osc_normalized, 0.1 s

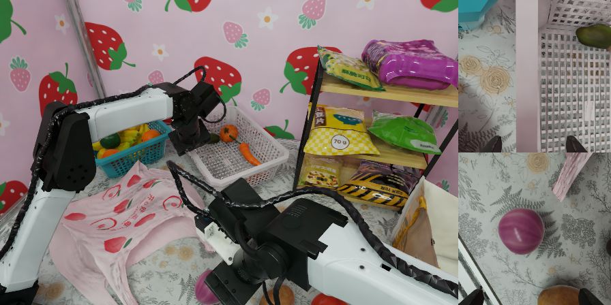R 136 -93 128, 21 34 -92, 87 -50 1, 76. L 499 113 106, 45 16 -88, 65 -74 20, 51. Camera -106 -143 615, 75 18 -63, 23 -97 0

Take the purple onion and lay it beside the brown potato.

[-0.001, -0.010, 0.018, 0.000, 0.000, 0.000, -0.68, 0.000, 0.001, -0.003, 0.000, 0.000, 0.000, -0.09]
